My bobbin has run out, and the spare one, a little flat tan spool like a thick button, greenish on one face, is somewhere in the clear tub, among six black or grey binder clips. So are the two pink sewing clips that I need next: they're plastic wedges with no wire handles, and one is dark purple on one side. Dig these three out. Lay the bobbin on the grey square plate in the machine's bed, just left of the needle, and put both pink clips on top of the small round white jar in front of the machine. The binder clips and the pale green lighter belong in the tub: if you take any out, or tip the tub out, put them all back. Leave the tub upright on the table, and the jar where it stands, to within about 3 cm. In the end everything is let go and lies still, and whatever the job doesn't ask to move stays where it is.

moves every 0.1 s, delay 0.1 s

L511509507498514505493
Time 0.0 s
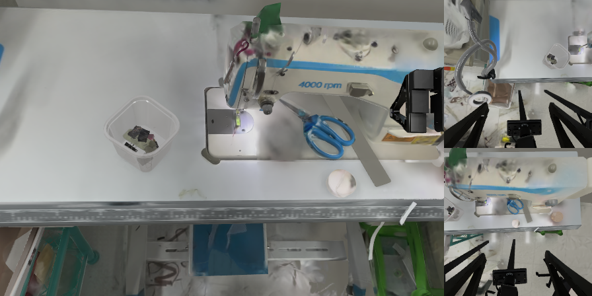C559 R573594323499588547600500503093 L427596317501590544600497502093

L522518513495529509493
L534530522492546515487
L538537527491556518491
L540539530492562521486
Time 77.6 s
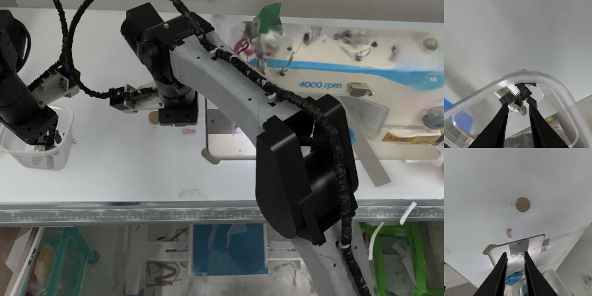C559 R495656364508596528495473596028 L433657350507599512579502439034

R508516503498498492500 L502448503515501502500
R508514502499498492500 L502467502510501501500
R507508503500499494500 L502485501504501501500
R506503505502499495500 L502492501
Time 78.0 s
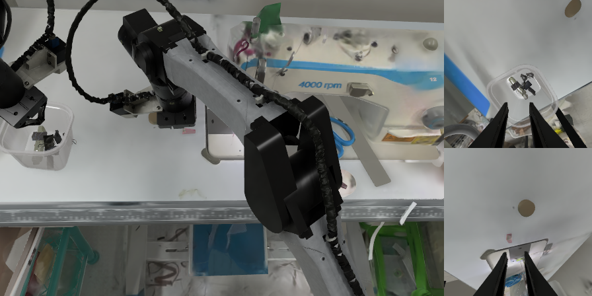C559 R496660363512596524493476597028 L433646351506597524579510440034

R506501505502499495500 L502492501503501501500
R506501504502499495500 L502492501503501501500
R506501504502499496500 L502492501
R506502503502499496500 L502490502503501501500
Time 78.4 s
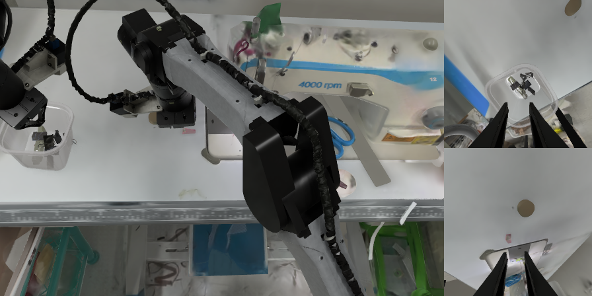C559 R496660364512596525493476597028 L433646350506597523579510440034

R505502503501499496500 L502490503503501501500
R504503502501499497500 L501491502503501501500
R503503501 L500492502
L499494502
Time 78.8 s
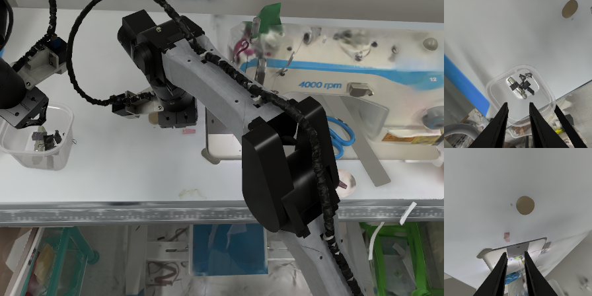C559 R497660364515595526491475596028 L434644351506597525579511439034

L499498502
L499500502
L499500502
hold
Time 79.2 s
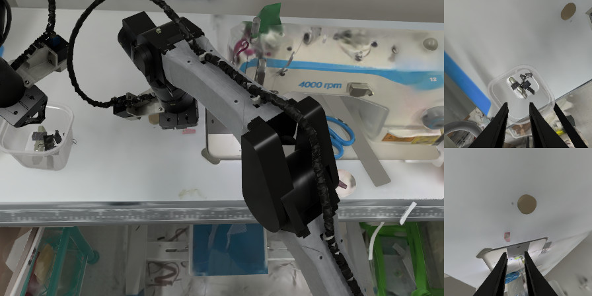C559 R498661364516595526491475596028 L434644351505597525578512439034

hold
R499498500
R499498500
R499498500
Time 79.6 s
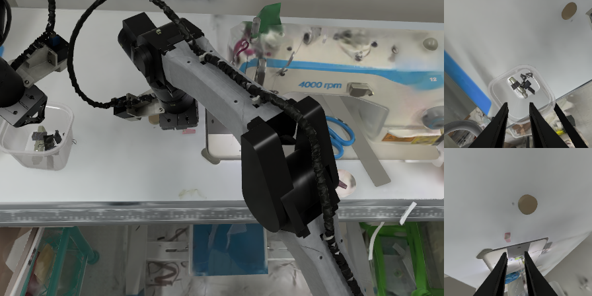C559 R498661364516595526491475596028 L434643351505596526578512439034

R499498500
R499498500
R499498500
hold
R501508498498501499500
R503518496496502498500
R503524496495502497500
R504530494494502496500
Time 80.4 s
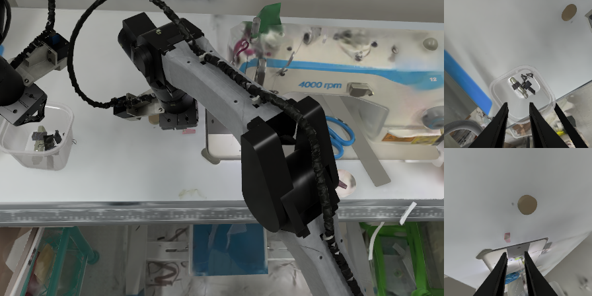C559 R498662364517595525491476597028 L434643351505596526578512439034

R504527495495502497500
R503518496496502498500
R502511497
R501510498
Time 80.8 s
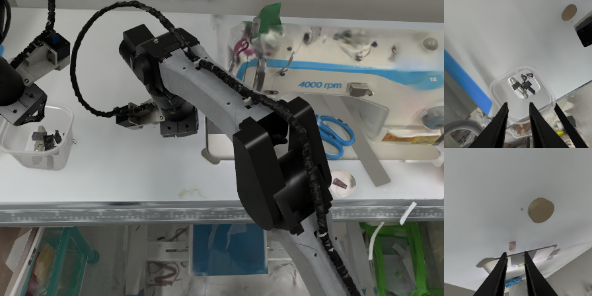C559 R498667363519596522490479597028 L434643351505596526578512439034

R502509498
R501509498
R501508498
R501508498
R501507498
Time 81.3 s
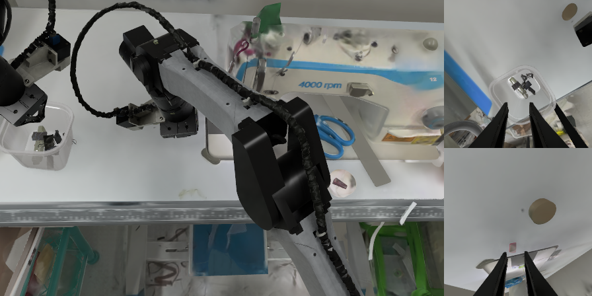C559 R499668363519596521491480598028 L434643351505596526578512439034

R501503499
hold
hold
hold
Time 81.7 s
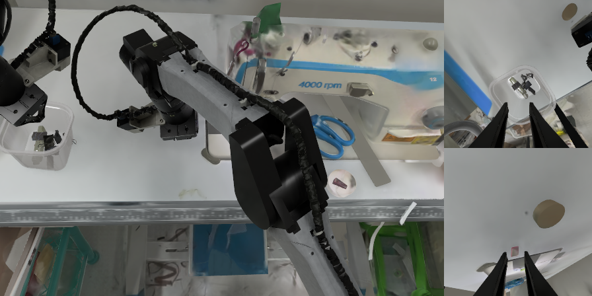C559 R499669363520596520492481598028 L434643351505596526578512439034

hold
hold
R501500500500500500477
R500500500500499500477
R500500500500499500490
